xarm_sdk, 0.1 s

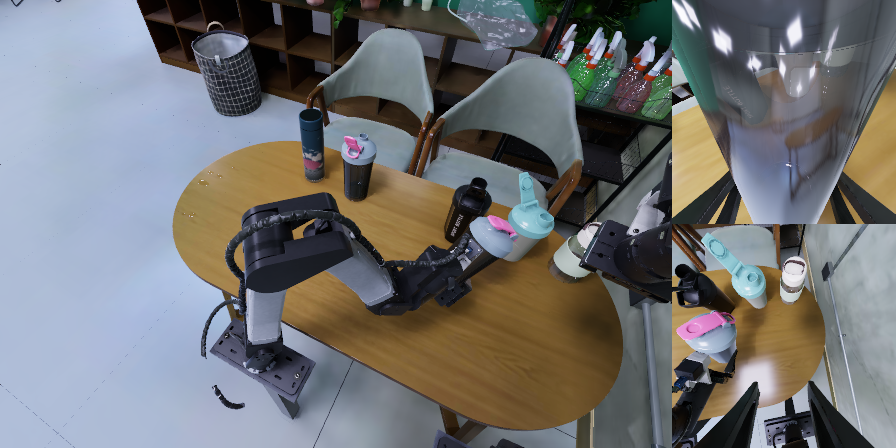R 283 -238 309, 49 -11 -86, -16 -99 3, 51. L 341 -59 90, 83 -36 -43, -46 -87 -18, 76. Camera -119 3 714, 56 28 -78, 46 -89 0
right.set_servo_cartesian([282.6, -238.4, 308.9, 178.1, -30.2, -8.3])
right.set_gripper_position(465)
left.set_servo_cartesian([340.5, -58.9, 90.0, -157.6, -62.2, -48.2])
left.set_gripper_position(690)

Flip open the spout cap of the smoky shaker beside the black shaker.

right.set_servo_cartesian([295.9, -219.6, 301.5, 178.5, -32.6, -15.9])
right.set_gripper_position(462)
left.set_servo_cartesian([364.4, -82.7, 122.0, -153.6, -75.7, -45.7])
left.set_gripper_position(450)
